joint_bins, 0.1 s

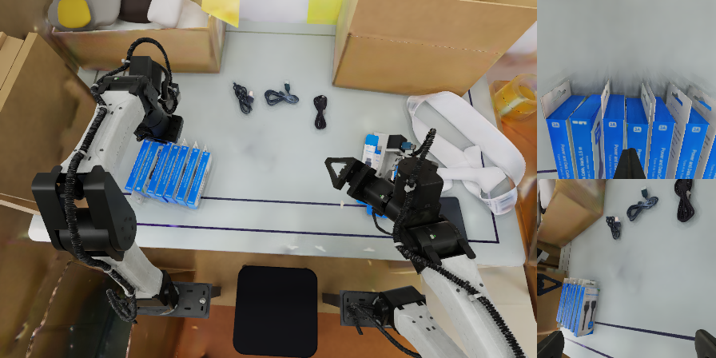R joints 14 55 38 -17 -20 42, 290 -132 201, 66 52 -53, 1 -72 -70, 94. L joints 4 110 90 -63 -2 13, 389 294 111, 12 4 -99, -15 -99 -6, 0. Camera 45 20 817, 33 1 -94, 5 -100 0

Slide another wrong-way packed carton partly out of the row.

135 145 118 162 120 145 255 127 141 144 127 128 127 0
